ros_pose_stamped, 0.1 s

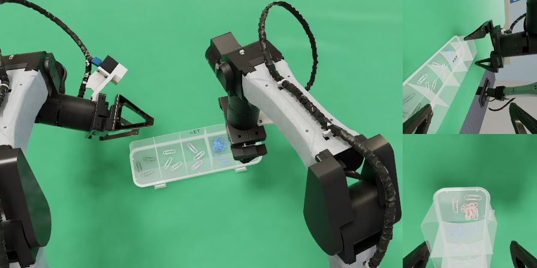R 381 -81 75, -5 -2 -100, -99 -14 6, 93. L 387 111 149, -7 -91 -42, -26 -39 88, 93. Camera 65 18 807, 41 -3 -91, -6 -100 0
right_pose: {position: {x: 0.3813, y: -0.0807, z: 0.0753}, orientation: {x: 0.755, y: -0.655, z: -0.014, w: 0.026}}
right_gripper: {position: 0.0932}
left_pose: {position: {x: 0.3867, y: 0.1115, z: 0.1490}, orientation: {x: 0.833, y: -0.127, z: 0.041, w: 0.537}}
left_gripper: {position: 0.0932}

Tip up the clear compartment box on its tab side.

right_pose: {position: {x: 0.3889, y: -0.0749, z: 0.0547}, orientation: {x: 0.758, y: -0.652, z: -0.004, w: 0.005}}
